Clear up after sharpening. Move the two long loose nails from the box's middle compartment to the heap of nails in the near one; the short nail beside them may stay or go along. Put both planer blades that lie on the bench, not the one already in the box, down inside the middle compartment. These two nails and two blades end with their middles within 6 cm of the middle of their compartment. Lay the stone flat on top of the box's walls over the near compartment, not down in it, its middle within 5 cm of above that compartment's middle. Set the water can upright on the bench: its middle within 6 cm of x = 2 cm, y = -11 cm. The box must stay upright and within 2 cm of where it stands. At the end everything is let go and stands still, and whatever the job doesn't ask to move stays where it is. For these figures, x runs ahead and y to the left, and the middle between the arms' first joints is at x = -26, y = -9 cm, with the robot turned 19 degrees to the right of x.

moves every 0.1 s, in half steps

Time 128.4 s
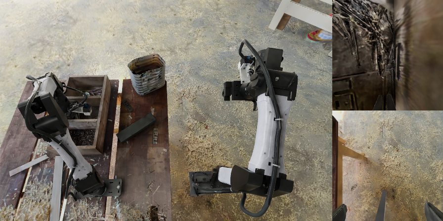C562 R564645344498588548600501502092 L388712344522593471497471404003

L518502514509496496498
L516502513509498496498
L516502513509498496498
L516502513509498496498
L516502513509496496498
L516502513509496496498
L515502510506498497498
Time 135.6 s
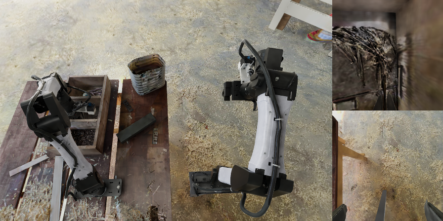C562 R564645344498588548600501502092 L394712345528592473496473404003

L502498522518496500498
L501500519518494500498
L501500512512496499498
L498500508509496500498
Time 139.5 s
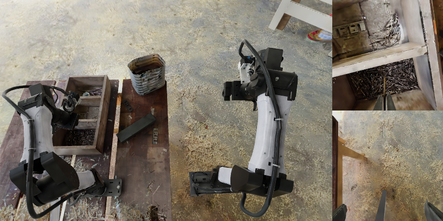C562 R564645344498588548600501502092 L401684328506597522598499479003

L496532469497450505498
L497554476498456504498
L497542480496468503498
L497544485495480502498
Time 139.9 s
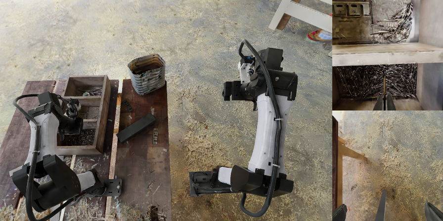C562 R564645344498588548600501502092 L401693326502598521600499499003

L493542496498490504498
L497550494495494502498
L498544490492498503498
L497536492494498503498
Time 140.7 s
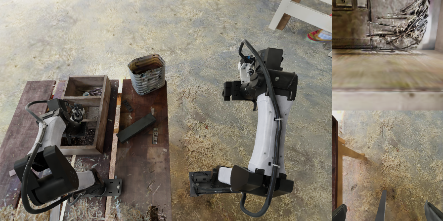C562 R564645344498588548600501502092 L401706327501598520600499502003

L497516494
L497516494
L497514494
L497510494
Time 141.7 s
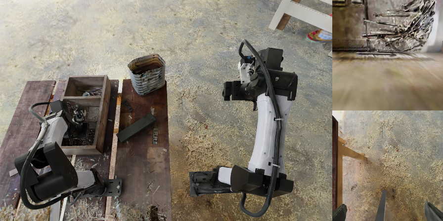C562 R564645344498588548600501502092 L401709327501598520600499502003

L496498495
L496498495
L496498495
L496498495
L496498495
L497498496
L497498496
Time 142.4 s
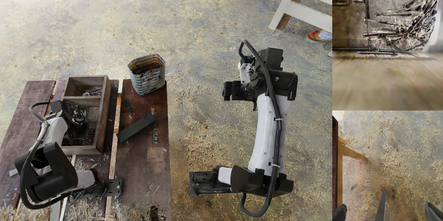C562 R564645344498588548600501502092 L401709327500598520600499502003

L497498496
L497498496
L497498496500500500514
L497498496500500500512
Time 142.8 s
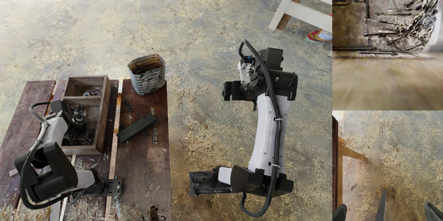C562 R564645344498588548600501502092 L401709327500598519600499502010

L499498497499500502508
L499496497
L497496496
L497496496
L495452506505500503500
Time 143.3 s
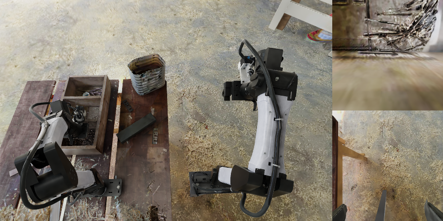C562 R564645344498588548600501502092 L401709326501598518600499502014

L491406513512500506500
L488362528518496509500
L486338536520494510500
L488380536511478508500
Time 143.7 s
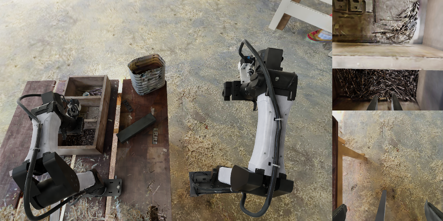C562 R564645344498588548600501502092 L401692327500598519600500504014

L488424541506464505500
L490456537503452504500
L489470535501446503500
L488474532503442504500
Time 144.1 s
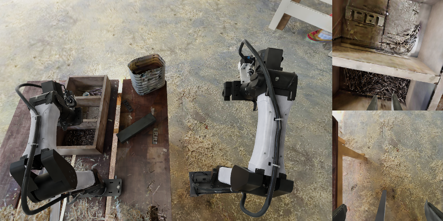C562 R564645344498588548600501502092 L401687332495598519597500523014

L487476534504440505500
L487480534504440505505
L487482534503440506505
L487482534503440506500
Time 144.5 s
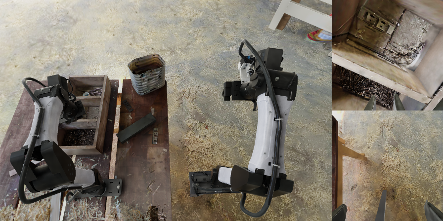C562 R564645344498588548600501502092 L401686337489598515587502549019

L487482534503440506500
L487482534503440506500
L487484534503440506500
L486484536505440507500
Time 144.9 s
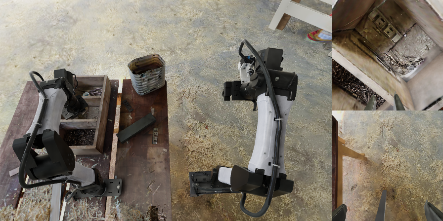C562 R564645344498588548600501502092 L400687342484598510570504571019

L486486536505440507500
L486486536505440507505
L487486534505440507505
L489486535505440507500
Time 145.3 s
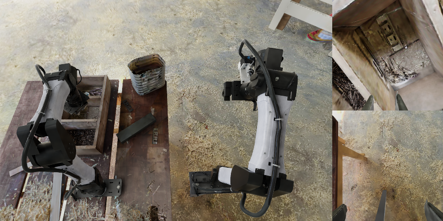C562 R564645344498588548600501502092 L400687347481598504548506588023

L489488535505442507500
L489494535504442509500
L488498532503442508500
L489514530499442506500
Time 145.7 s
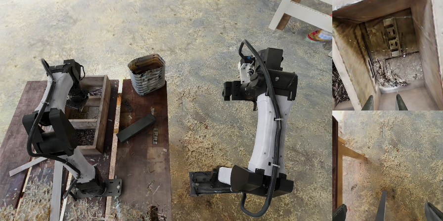C562 R564645344498588548600501502092 L399689351479598496521508597023

L489528526497444505500
L491546509491460504500
L493552496487474502500
L494548490488486501500
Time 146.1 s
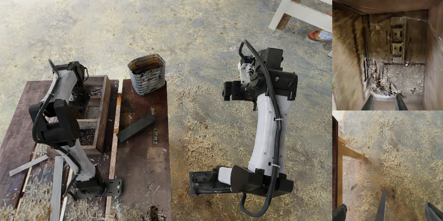C562 R564645344498588548600501502092 L399697352481597486503515599023

L495546484487492500500
L494534486489496499500
L495530488491496500500
L495528493493498501500
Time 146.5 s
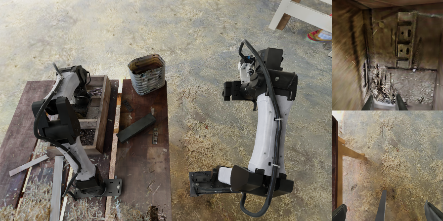C562 R564645344498588548600501502092 L399702350482597481501519598023

L494530490493498501500
L494528490493498501500
L494524490493498501500
L493522492493498501500
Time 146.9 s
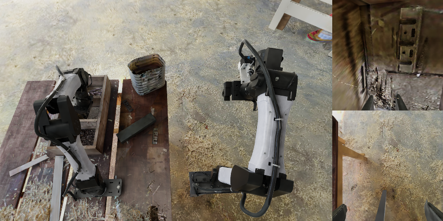C562 R564645344498588548600501502092 L399706350482596479501521598023

L493522492492498503500
L493522492492498503500
L492516494495498502500
L492510494
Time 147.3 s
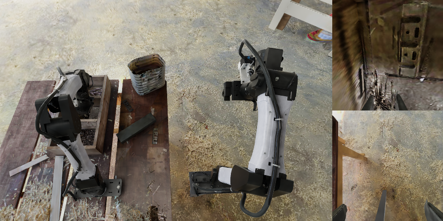C562 R564645344498588548600501502092 L399708349483596477501524597023

L492504494
L492504494
L491504495
L493504496
L493504496
L491504495
L493504496
L493504496
L493504496
L491504495
L491504495
L489512494496496503500
L488520494496494503500
L487526491493494501500
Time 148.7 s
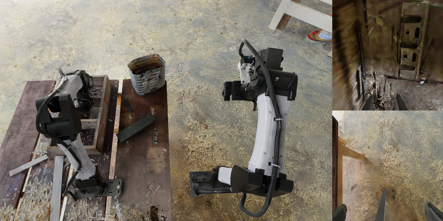C562 R564645344498588548600501502092 L399710349483596476500524597023

L489526487491496500500
L491532486487498500500
L494536486485498499500
L493534487487498500500
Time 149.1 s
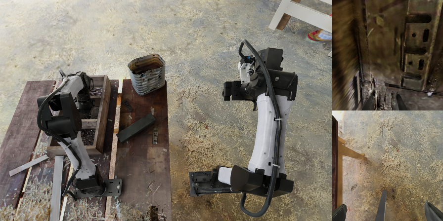C562 R564645344498588548600501502092 L399713348484595473500528596023

L493536487487498500500
L493536487487498500500
L494536486487498500500
L494536486487498500492
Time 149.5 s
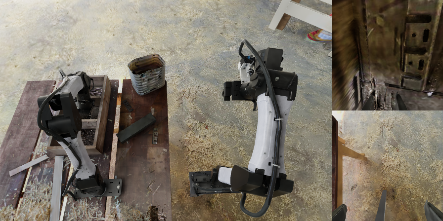C562 R564645344498588548600501502092 L399713348484595472500528596021

L494538486487498500492
L493538483487498500490
L493536483487498500493
L495534484488498498489
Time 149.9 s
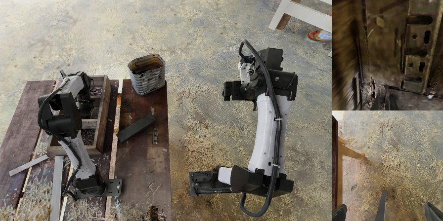C562 R564645344498588548600501502092 L399714348484594471499529596005

L497534485488500498492
L497532485488500498500
L497534485488500496500
L497534485488500496500
L497534485488500496500
L499508493496502498500
L500482500506504501500
L499456506514502503500
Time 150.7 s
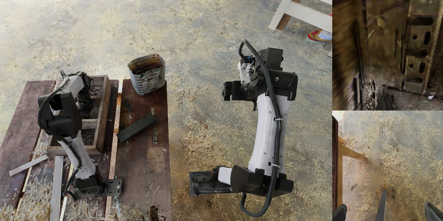C562 R564645344498588548600501502092 L399714348483594472499529596000

L498432512522502505500
L496392521532506503500
L497362528537512503500
L504366518534522504500
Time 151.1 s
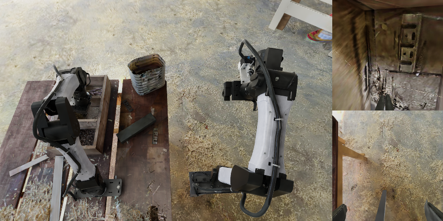C562 R564645344498588548600501502092 L398701350481597484500517599000

L510380512535532507500
L512396504530536507500
L513408500527538509500
L509446500515528506500
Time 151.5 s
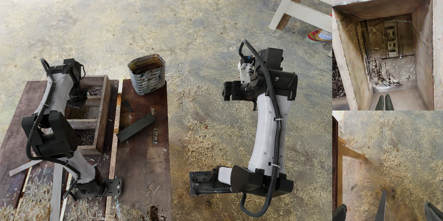C562 R564645344498588548600501502092 L400686351477597503514501599000

L504478497504518505500
L501500498496512503500
L500502500496508503500
L500500500496508503500
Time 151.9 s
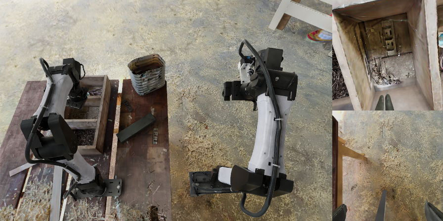C562 R564645344498588548600501502092 L400685351477597504518500598000

L500500500499506502500
L500500500499506502500
L500500500499506502500
L500500500499506502500
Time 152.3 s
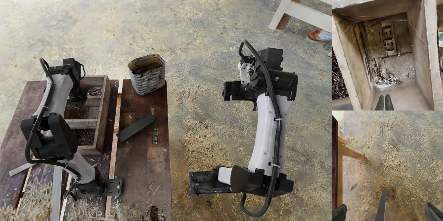C562 R564645344498588548600501502092 L400685351477597504519500598000

L500500500499506502500
L497496505498496504500
L495490513497486505500
L493496517495472506500
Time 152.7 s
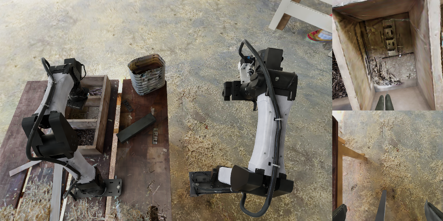C562 R564645344498588548600501502092 L400686352477597500515503599000

L492498520495464509500
L491508513491460509500
L490516511488458510500
L491538500481466506500
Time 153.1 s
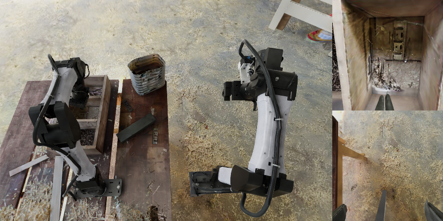C562 R564645344498588548600501502092 L400691352477596486497514599000

L494554490478476502500
L496538491484486501500
L496536487485492499500
L498538483483494498500
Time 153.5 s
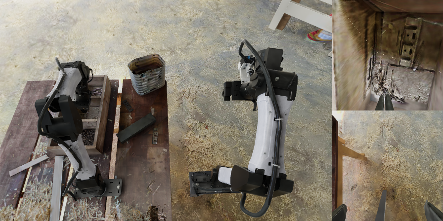C562 R564645344498588548600501502092 L400699351478594475490523597000

L497544480481496497500
L498542478481498497500
L496534482484498496500
L496528487488498498500
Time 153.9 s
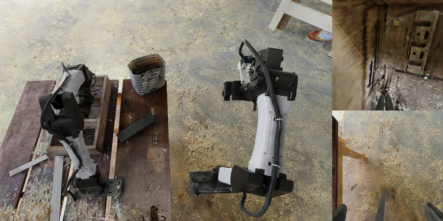C562 R564645344498588548600501502092 L400705348480592467490532594000

L495524488490498497500
L495520488492498498500
L495520488492498498500
L494520490492498498500
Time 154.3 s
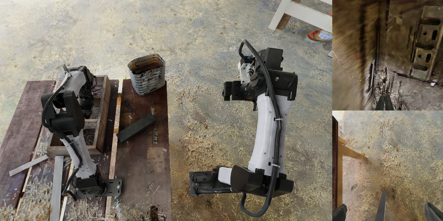C562 R564645344498588548600501502092 L400708347480591463490535593000

L494522490492498498500
L493516492494498499500
L495510493
L494506495
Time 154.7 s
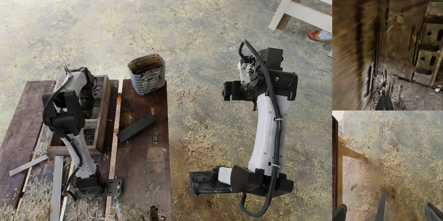C562 R564645344498588548600501502092 L400710347481590461490537592000

L494504495
L494504495
L494504495
L494504495
L494504495
L496504495
L497504496
hold
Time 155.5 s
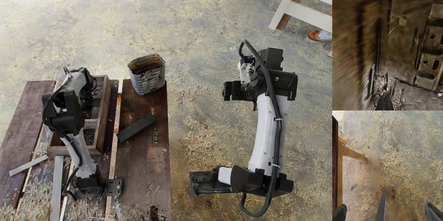C562 R564645344498588548600501502092 L400710346481590460489538592000

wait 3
L497504492496500500500
L495506484491500500500
L496512482488500501500
L498514486488500501500
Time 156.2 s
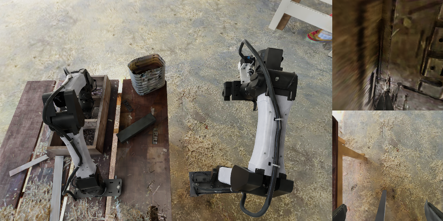C562 R564645344498588548600501502092 L399712344482589457489541590000

L499520488487502500500
L500524487487502500500
L498518490489502499500
L500520491491500500500
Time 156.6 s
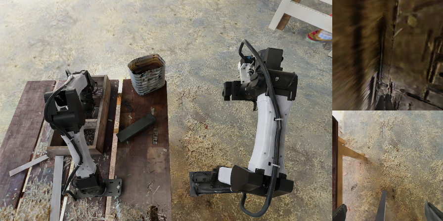C562 R564645344498588548600501502092 L399714343482587454489545589000

L502514513505502498500
L506506532522504498500
L508506536529510492500
L509506543535514489500
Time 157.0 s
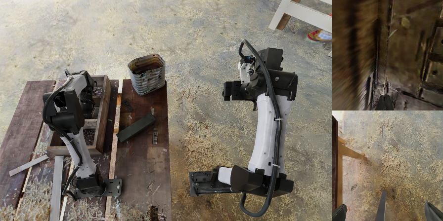C562 R564645344498588548600501502092 L399714345480590461491538592000

L513506540537506490500
L516506533536494492500
L517506524526492493500
L519508516515494492500
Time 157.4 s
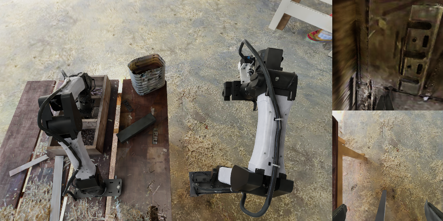C562 R564645344498588548600501502092 L398714349479595475492524597000

L508486511513496493500
L498464512517496493500
L500452522529502492525
L501438532540512496525
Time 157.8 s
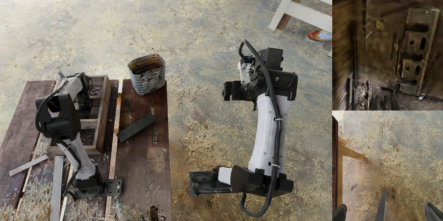C562 R564645344498588548600501502092 L398713351482597482490517598017

L506446523530512498515
L507462508515510497500
L507486499504506497500
L506494497502506496500
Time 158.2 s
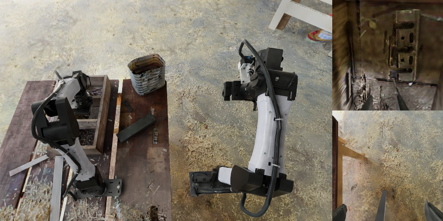C562 R564645344498588548600501502092 L398710352483598489494510599025

L506498497501504498500
L505496498
L504492502
L502490505
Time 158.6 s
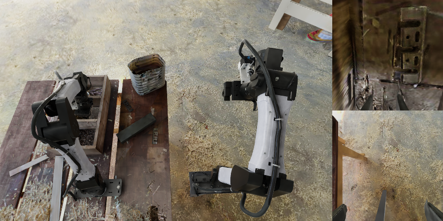C562 R564645344498588548600501502092 L399711351483598488494511599025

L503490506
L503490506
L502490505
L502490505
L502490505
L503490506
L503488506
L503490504
L503490504
L503490504
L502488505
L500488513514502498514
L497490523525500500514
L499484524530498500506
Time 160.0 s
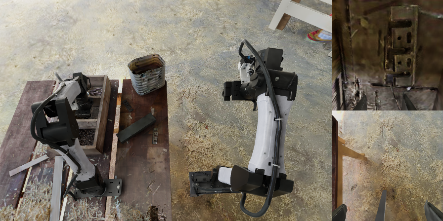C562 R564645344498588548600501502092 L398713353483598495494504600038

L500476522528500499500
L502480513517500498500
L503490504506500497500
L503498499
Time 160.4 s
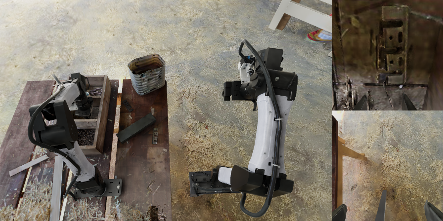C562 R564645344498588548600501502092 L398712355484599502493497600038

L502502501499500497500
L503506499
L501508498496500498500
L502512496
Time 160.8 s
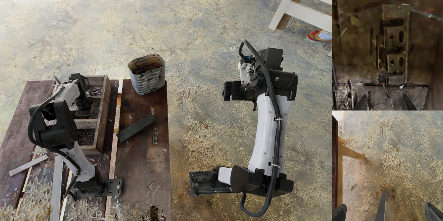C562 R564645344498588548600501502092 L398713355485599502493497600038

L502512496
L501510498
L501508498
L501508498
L500506500
L500506500
L500506500
L500506500
L500506500
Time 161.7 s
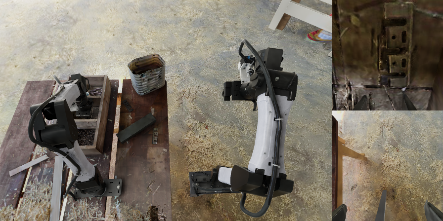C562 R564645344498588548600501502092 L398714354485599500493499600038

L500504500
hold
hold
L502506501496502498488
